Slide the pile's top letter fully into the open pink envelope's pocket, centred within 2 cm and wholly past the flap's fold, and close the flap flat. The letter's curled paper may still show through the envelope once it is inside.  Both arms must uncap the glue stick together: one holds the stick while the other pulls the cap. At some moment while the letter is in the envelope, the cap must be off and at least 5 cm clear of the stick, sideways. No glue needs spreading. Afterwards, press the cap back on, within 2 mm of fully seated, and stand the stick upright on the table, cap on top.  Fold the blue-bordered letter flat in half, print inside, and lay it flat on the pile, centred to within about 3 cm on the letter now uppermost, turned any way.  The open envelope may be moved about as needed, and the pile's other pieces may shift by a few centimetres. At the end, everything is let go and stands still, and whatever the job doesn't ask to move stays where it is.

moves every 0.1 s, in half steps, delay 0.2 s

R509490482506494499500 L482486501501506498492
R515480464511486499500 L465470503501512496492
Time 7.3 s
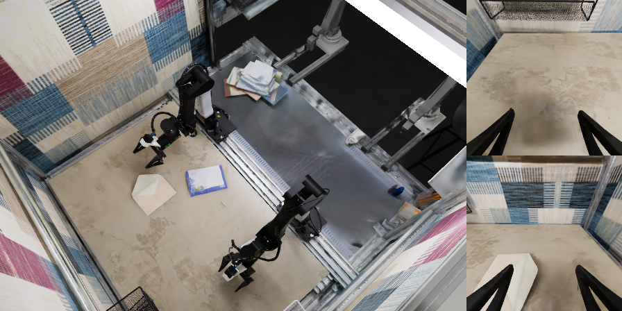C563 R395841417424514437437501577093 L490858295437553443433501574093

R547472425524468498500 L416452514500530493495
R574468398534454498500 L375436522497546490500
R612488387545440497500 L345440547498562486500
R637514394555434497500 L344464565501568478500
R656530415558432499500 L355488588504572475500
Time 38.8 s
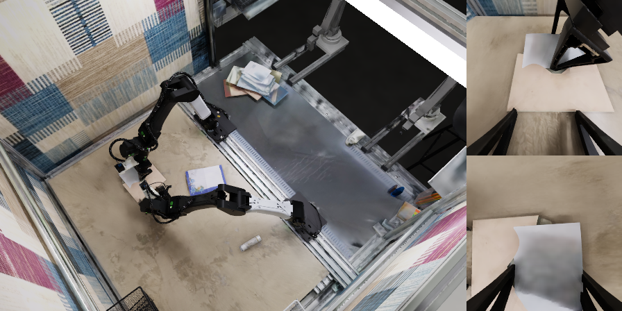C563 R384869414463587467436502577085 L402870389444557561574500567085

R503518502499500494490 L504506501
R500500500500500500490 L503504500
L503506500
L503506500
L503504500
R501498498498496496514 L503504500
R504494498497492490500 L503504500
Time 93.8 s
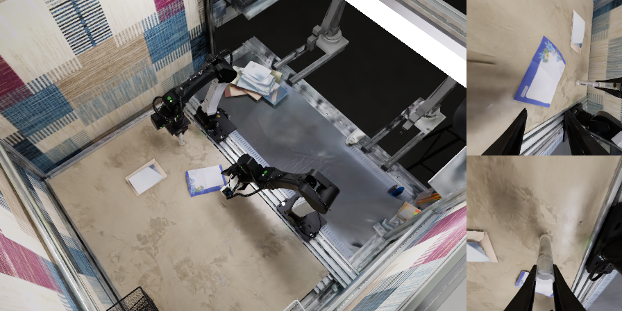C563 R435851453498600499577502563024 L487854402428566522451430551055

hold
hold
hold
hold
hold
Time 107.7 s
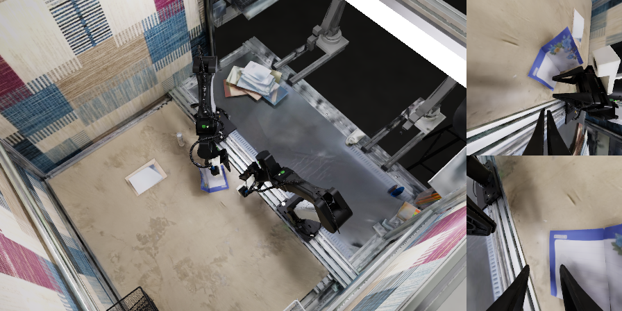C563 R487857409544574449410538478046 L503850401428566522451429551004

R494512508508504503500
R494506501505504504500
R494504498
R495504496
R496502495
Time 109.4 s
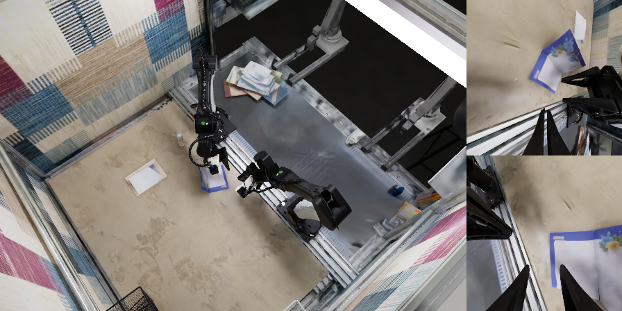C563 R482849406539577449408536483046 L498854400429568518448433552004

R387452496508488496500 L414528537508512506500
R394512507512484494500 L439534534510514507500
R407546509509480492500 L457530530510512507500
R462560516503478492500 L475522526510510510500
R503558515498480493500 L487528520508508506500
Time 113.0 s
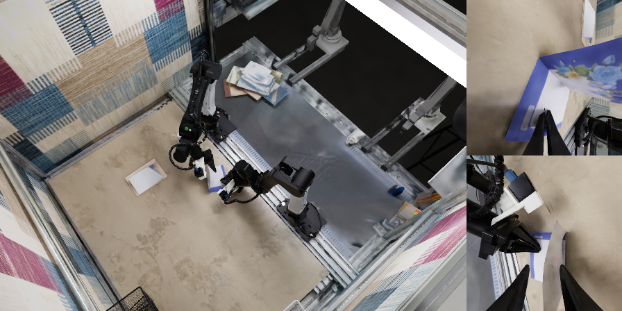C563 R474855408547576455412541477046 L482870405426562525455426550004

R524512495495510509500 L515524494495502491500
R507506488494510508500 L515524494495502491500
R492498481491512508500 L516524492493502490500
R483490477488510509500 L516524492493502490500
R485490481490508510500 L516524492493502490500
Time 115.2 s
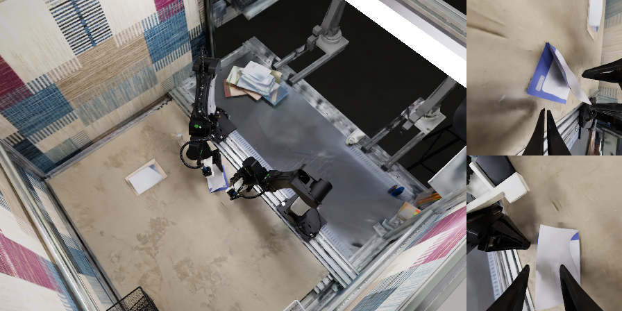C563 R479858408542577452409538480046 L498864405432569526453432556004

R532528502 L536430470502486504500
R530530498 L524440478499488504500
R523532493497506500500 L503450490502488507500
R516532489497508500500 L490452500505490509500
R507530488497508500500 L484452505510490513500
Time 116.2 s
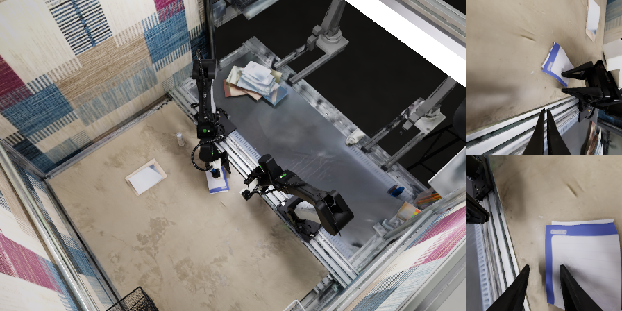C563 R487867410543576451410537479046 L508854399432570521449434556004

R499498504506502502500 L492484507505498506500
R498482506506502502500 L496492505
R498454506507502500500 L496494505
R496428502504502501500 L498496503
R496438495
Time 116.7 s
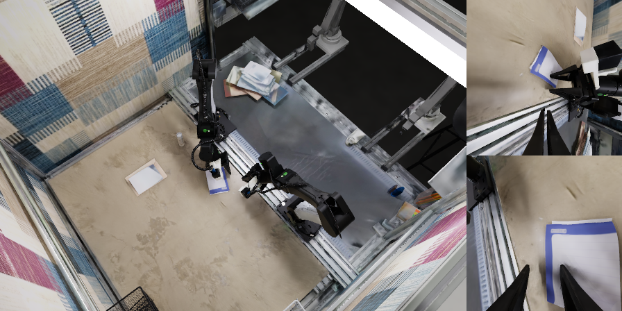C563 R487866411542576451409537480046 L506850400429567522451430553004

R497468500506502499500
R498498509510502500500
R500504507510502500500
R500500500506502499500
R498496496
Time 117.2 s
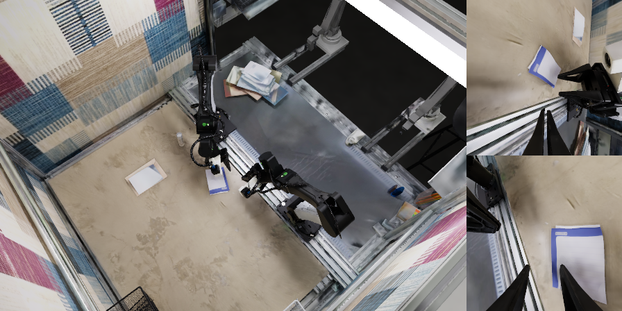C563 R487859410542576451409537479046 L506850400428566523452430552004

R498494493
R499494492
R499496494
hold
hold
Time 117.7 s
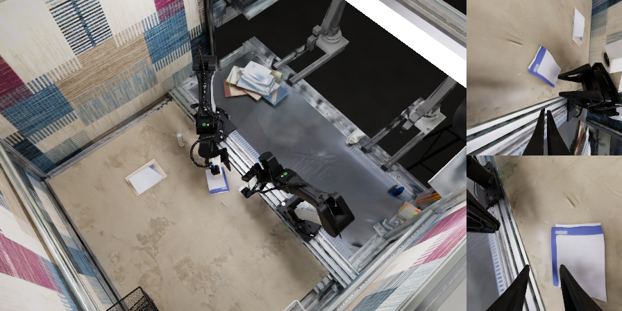C563 R487858410542577452409538481046 L506850400428566523452430552004

hold
R490490493494500511540 L508490496
R483482487489500521540 L517480491
R464478475477502543529 L538488474
R450478467468502558509 L560506458
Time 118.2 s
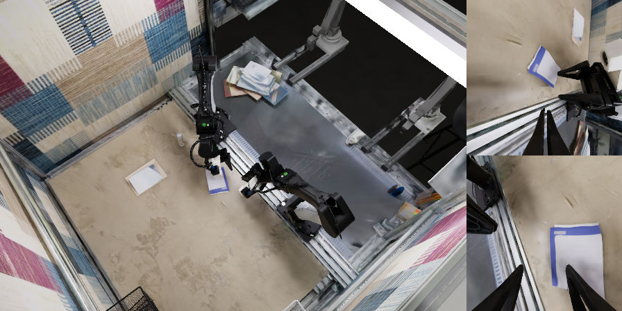C563 R485858409537578450407533482086 L507847400427564525454428551004

R449498471469502557505 L561530451492498494500
R452516473472502549500 L554554446487494490500
R467522484482502534500 L534560453484492488500
R480516493489500521500 L522554464484494488500
R489504491491498511500 L514540473486494492500
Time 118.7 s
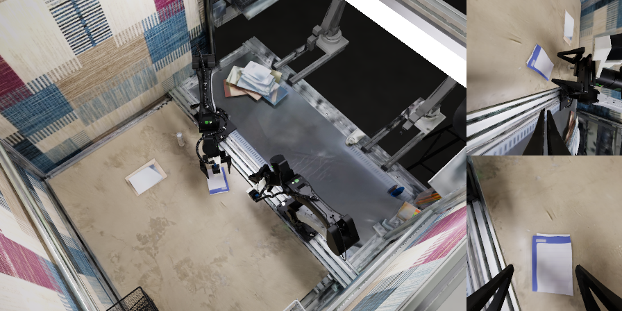C563 R479858405517578440402506480092 L514845396426561529456424549004

R495502494492498507500 L510534477488496493500
R498506499495498506500 L509534479489496494500
R497506500496498505500 L509532482489496494500
R499508502 L507528485491496495500
R500506503 L505516491495498496500
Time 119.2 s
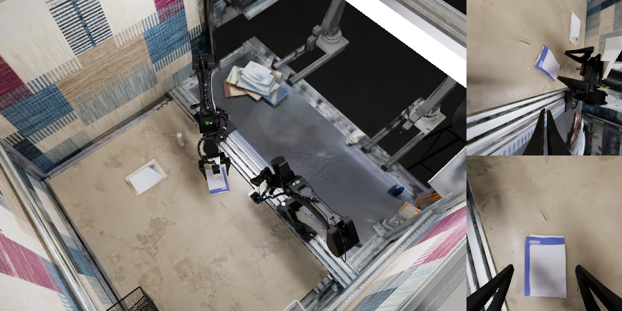C563 R478858404513577438402501480092 L516848394428564525454428551004

L501508496
L501504498
hold
hold
hold
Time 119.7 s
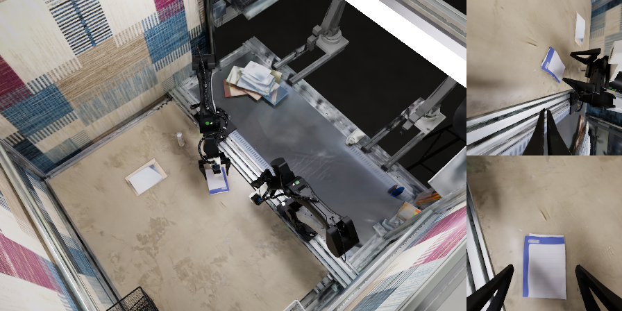C563 R478859404513577437402500479092 L516849393428565524453429552004

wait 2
R500514500
R498528499
R498540499
R498540496
R499530492
R498520486493500500500
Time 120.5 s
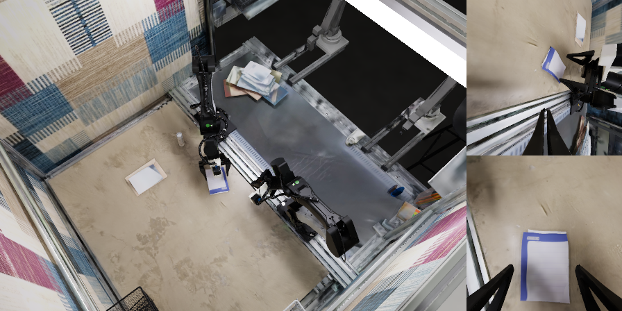C563 R478866406513579440402500479092 L516849393428565524452429552004

R498512486493500500500
R497510488
R499508489
R499510492
R499510494
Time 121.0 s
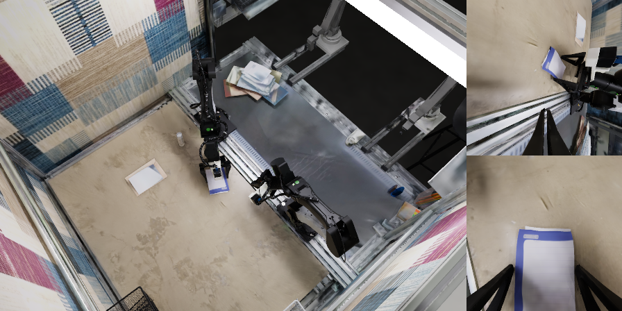C563 R478869405513577438402500479092 L516849393428565524452429552004

R498508496
R498506496
R498506496
R498504496
R497504498
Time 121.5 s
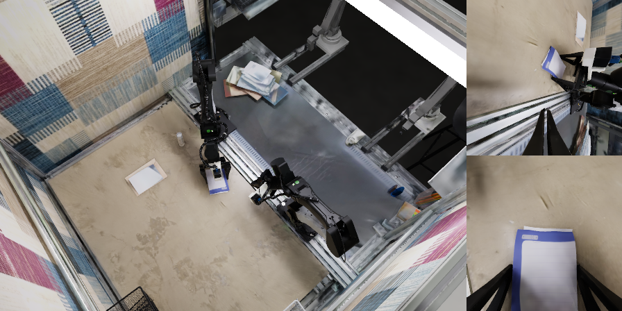C563 R478870405513577437402500479092 L516849393428566524452429552004

R497504500
R497504500
R497504500
R499504502
R498504503
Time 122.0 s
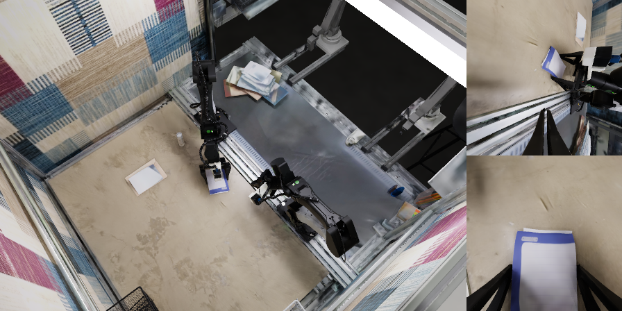C563 R478870404513576437402500479092 L516849393428566524452429552004

R498504503
R498504503
R499504504
R499504504
R499504504
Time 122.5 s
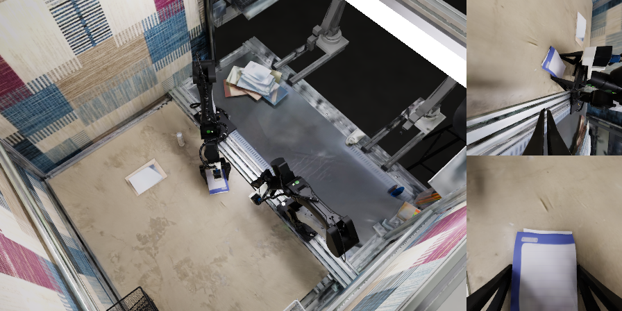C563 R478870404514576436402500479093 L516849393428566524452429552004

R499504504
R499504504
R499504504
R498504503
R498504503
R499502504
R500502503
R500502503
R500502503
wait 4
R500502503503500500479
R500502503503500500479
R499502502502500501486
R499502502502500501487
R499502502502500501486
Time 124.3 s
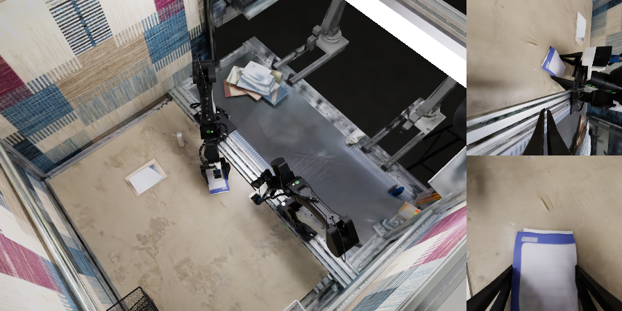C563 R478870404515576437402501478086 L516849393428566524452429552004

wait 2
R499488502
R499474502
R499454502
R501438496
R502422484491502498490
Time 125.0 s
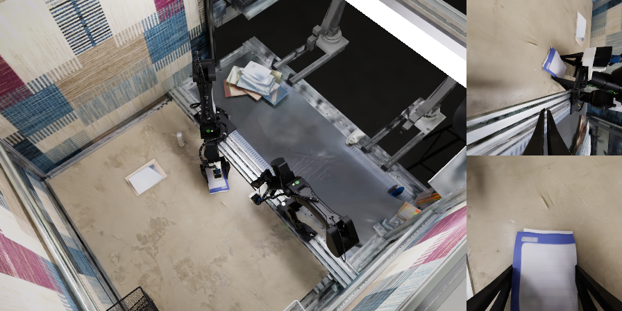C563 R478870407514579441402500478086 L516849393428566524452429552004

R504414475487500497490
R505432474485500496490
R505450474486500495490
R507464475486500495490
R508462470484500495490
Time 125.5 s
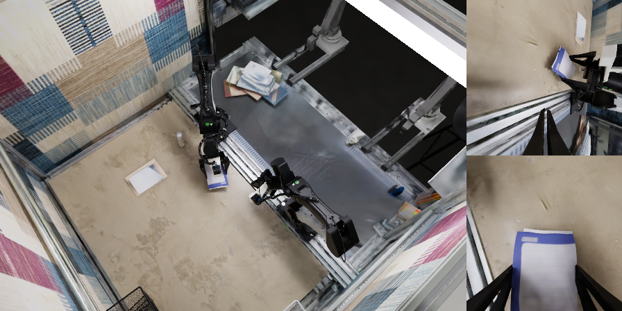C563 R477863408512581443402500478086 L516849393428566524452429552004

R508456463479500494490
R508454460478500496490
R508456460478500496490
R506464466481502495490
R503478477487502497490
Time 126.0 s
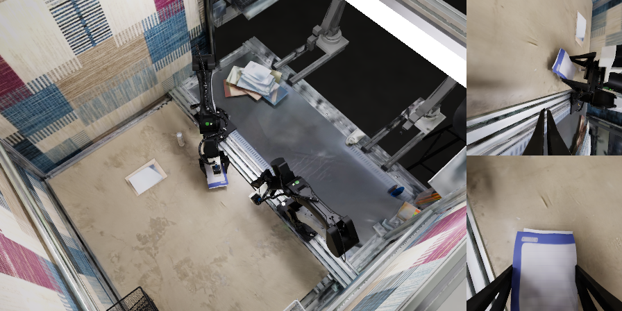C563 R477860407512580441402499478086 L516849393428566524452429552004

R503488487492502497490
R502494494
hold
hold
hold
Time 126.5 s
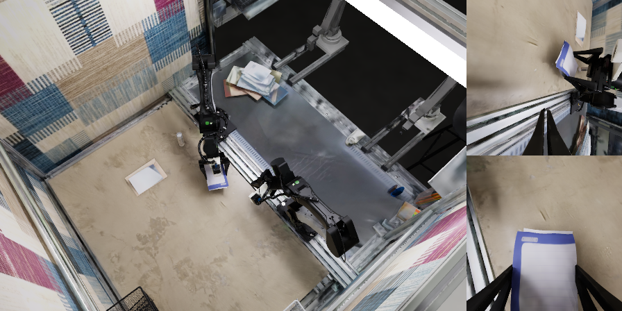C563 R477858404513577437402499479086 L516849393428566524452429552004

hold
hold
R513482503502490501490
R525462504502484504490
R561442519503458510490
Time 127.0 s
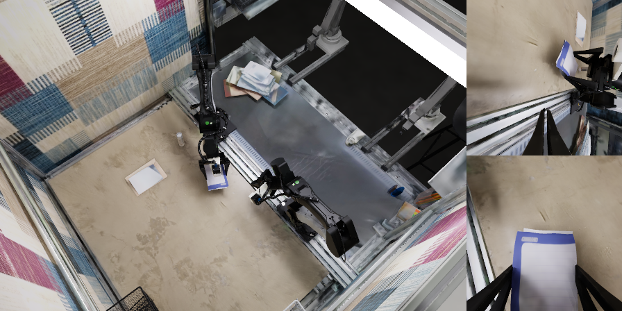C563 R477858404513577437402500480086 L516849393428566524452429552004

R594438539505436516490
R613452566509418522490
R617468585512408527490
R610480600512404530490
R604482608510402530490
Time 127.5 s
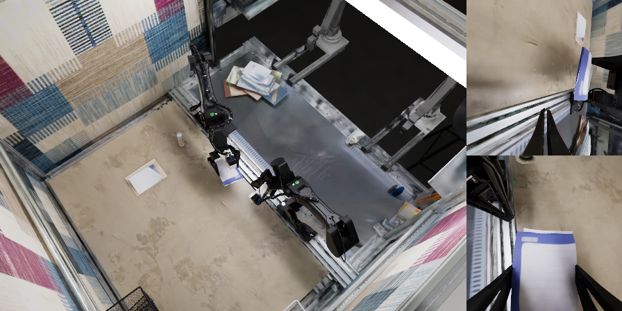C563 R498841409533575443420491441086 L516849393428566524452429552004

R596484614507402530490
R588486618505402529490
R577490622504402528490
R569494626504402528490
R559498631504400528490
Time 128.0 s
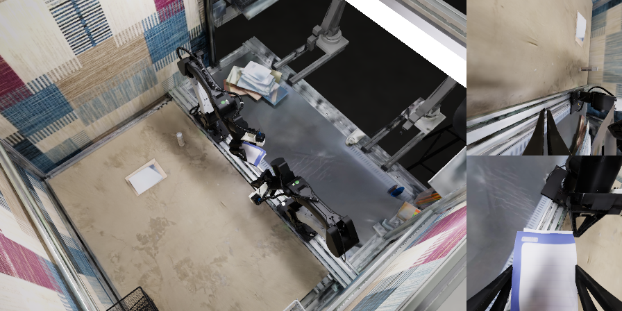C563 R518833425550579465465481408086 L516849393428566524452429552004

R553498634502400527490
R542498636502400524490
R535500638502400524490
R526500641502400524490
R520500641500398523490
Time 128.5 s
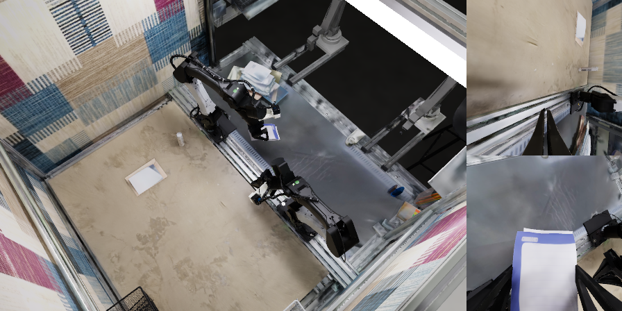C563 R534827451553585498534476409086 L516849393428566524452429552004

R509502643500398523490
R502504642500398523490
R493508644502398524490
R486510643501400526490
R476516643502400527490
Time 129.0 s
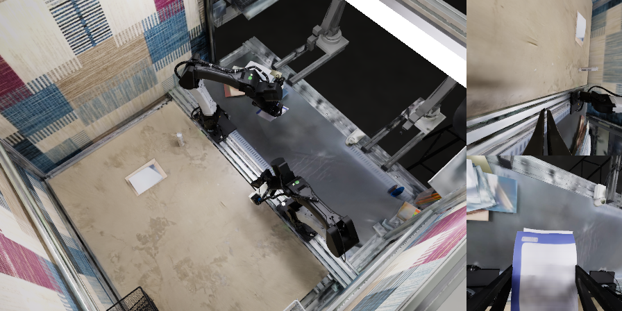C563 R542823478539589525583478449086 L516849393428566524452429552004

R470518641502400527490
R463524640504400528490
R457528641504400528490
R448536644504398531490
R442544642503398532490
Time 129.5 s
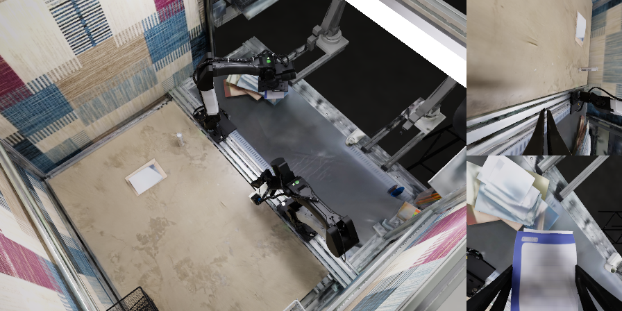C563 R543824504514591539599484503086 L516849393428566524452429552004

R435560634503404535490
R431572623502410537490
R434572586500432536490
R443566552500452530490
R451542515499472524490
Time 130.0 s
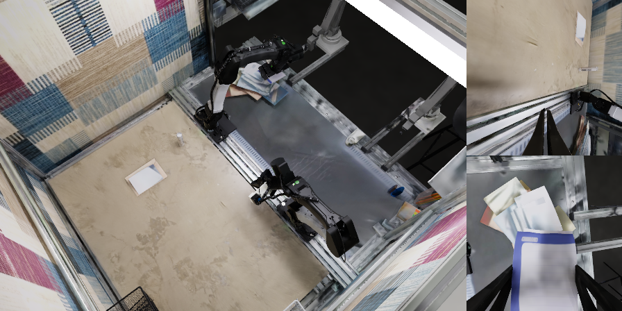C563 R539834534481591538581493558086 L516849393428566524452429552004

R461522498499484522490
R463516492497490520490
R463516492497494520490
R463516492496494522490
R463516492496496522490
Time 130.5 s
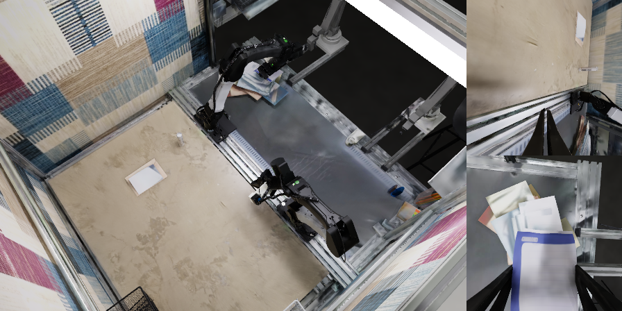C563 R537838537476590536575494566086 L516849393428566524452429552004

R465514490494496521490
R470510490495498516490
R476506492496498512490
R485504493497500508490
R492502497
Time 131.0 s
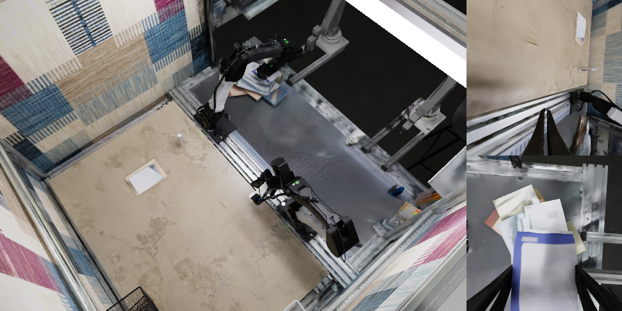C563 R534839536469588535574500567086 L516849393428566524452429552004

R496502499
hold
hold
hold
hold
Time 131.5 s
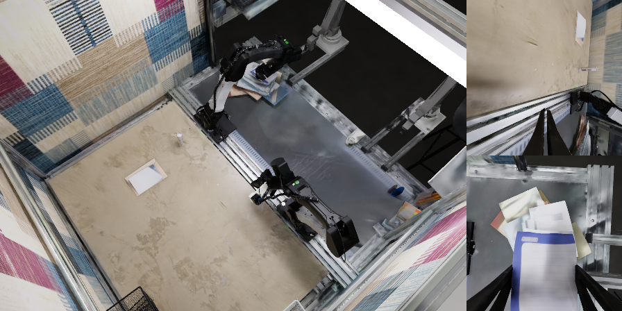C563 R532839536466588534574502568086 L516849393428566524452429552004

hold
R493502520505500506490
R483506542510500513490
R471518564515500519490
R467528578519502525490
R476540565517504521490
R489550547515506514490
R502546527510506507490
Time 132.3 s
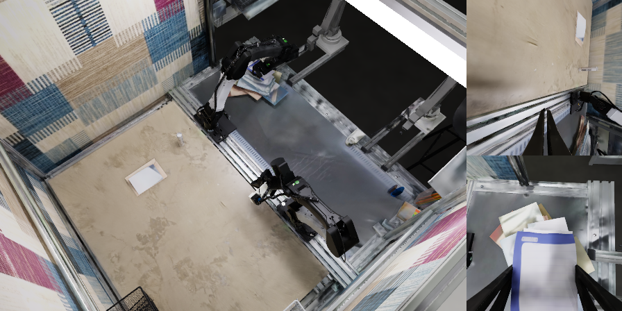C563 R526844545456581538572506570086 L516849393428566524452429552004

R511538519507506500490
R512528514507504498490
R510524510505504496490
R510518510
R510514510
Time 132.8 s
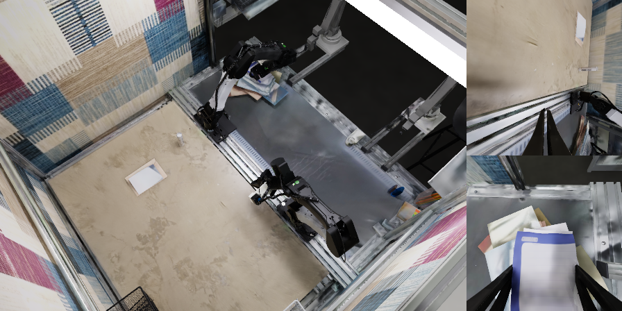C563 R525852547454579541573507568086 L516849393428566524452429552004

R508508509
R505506506
R504504505
R504504505
R504504505
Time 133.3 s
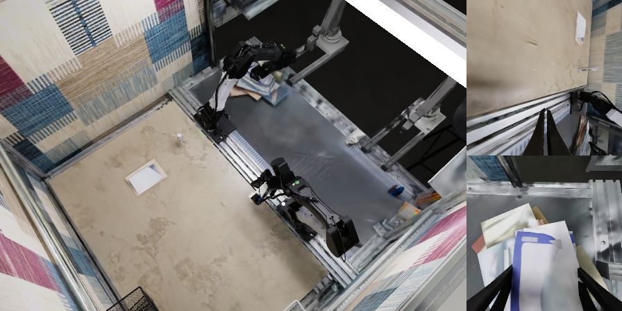C563 R526853548455579542573505568086 L516849393428566524452429552004

R504502505
R503502502
hold
hold
hold
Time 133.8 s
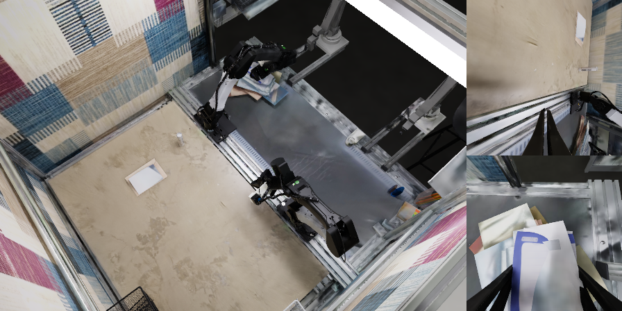C563 R526853548455578543574505568086 L516849393428566524452429552004

R500498500500500500514
R500498500500500500508
R500498500500500500507
hold
hold
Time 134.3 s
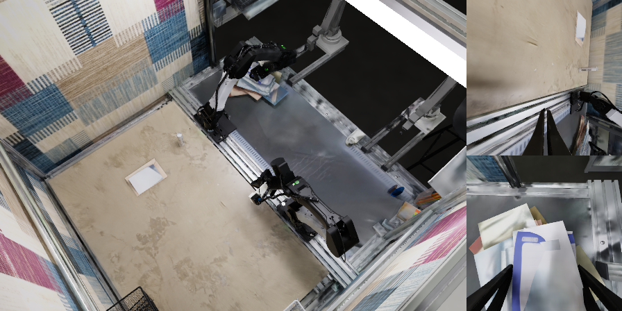C563 R526853548455578543574505568092 L516849393428566524452429552004

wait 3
R500492500
R502484501
R502464501
R503444502
R502430501
R497424500
R496420489497500500500
